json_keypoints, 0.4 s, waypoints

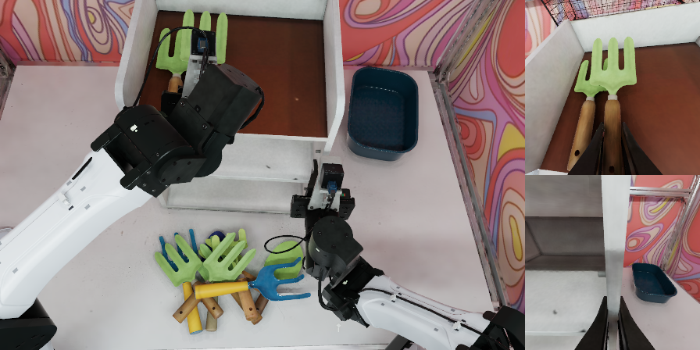R 336 -170 212, 100 -6 -5, -6 -100 0, 12. L 381 35 350, 84 7 -53, -2 -99 -16, 22. Camera -18 -29 867, 46 -5 -89, -2 -100 5
{"right": {"points": [216.4, -162.8, 217.4, 337.0, -153.8, 212.0, 335.1, -185.8, 211.9]}, "left": {"points": [279.6, 26.8, 413.5, 380.5, 14.0, 346.3, 381.3, 55.7, 353.0]}}

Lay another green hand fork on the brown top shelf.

{"right": {"points": [216.4, -162.8, 217.5, 336.9, -156.0, 212.0, 335.3, -183.6, 211.9]}, "left": {"points": [282.1, 28.1, 401.2, 379.9, 17.5, 329.5, 381.5, 57.0, 337.2]}}
